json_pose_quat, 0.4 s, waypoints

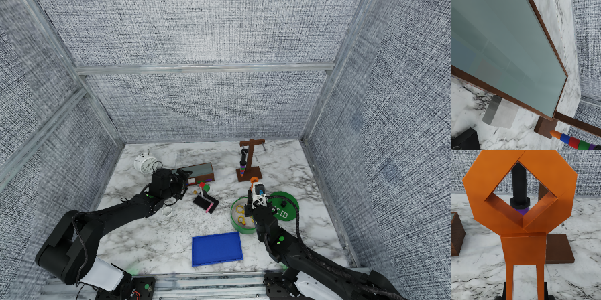R 293 -180 168, 96 9 -25, 9 -100 -1, 29. L 396 108 107, 70 -42 -57, 47 -33 82, 86. Camera -61 -66 846, 66 -1 -76, -3 -100 -1
{"right": {"position": [0.293, -0.180, 0.168], "rotation": [0.031, -0.789, -0.031, -0.613], "gripper": 0.029}, "left": {"position": [0.396, 0.108, 0.107], "rotation": [0.398, 0.781, 0.420, 0.235], "gripper": 0.086}}

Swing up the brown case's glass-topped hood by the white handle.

{"right": {"position": [0.290, -0.182, 0.131], "rotation": [0.032, -0.785, -0.025, -0.618]}, "left": {"position": [0.424, 0.095, 0.086], "rotation": [0.396, 0.778, 0.426, 0.238]}}
